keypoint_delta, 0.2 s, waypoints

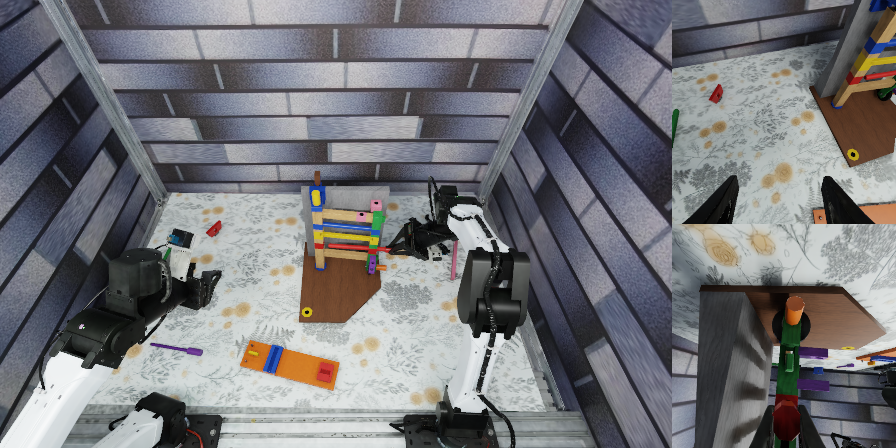R 156 746 534, -70 71 12, -8 9 -99, 18. L -279 613 380, 24 57 79, 95 0 -30, 60. Camera 875, 0 77 64, 100 0 0

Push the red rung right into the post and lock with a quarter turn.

R497493501497498488499495524 L500500500504500499496499502
